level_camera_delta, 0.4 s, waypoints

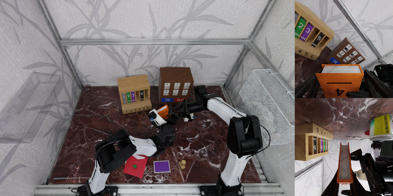R 146 716 491, -91 41 -1, 1 0 -100, 22. L 92 694 485, -1 -1 100, 70 -72 0, 93. Camera 889, 0 77 64, 100 0 0

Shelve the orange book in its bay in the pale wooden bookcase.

R500501500500501500478 L499505478499500502501
